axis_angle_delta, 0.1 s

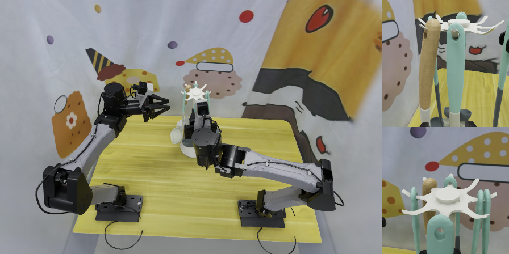R 238 -10 392, 98 18 -8, 17 -98 -2, 20. L 298 105 351, 22 -97 -6, -98 -22 0, 30. Camera -165 0 926, 54 1 -84, 4 -100 1

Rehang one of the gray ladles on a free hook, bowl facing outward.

right position: -0.4 -0.3 0.0; rotation: 0.10 -0.60 0.79 0.6; gripper: 0.8
left position: 0.0 0.0 0.0; gripper: 3.0
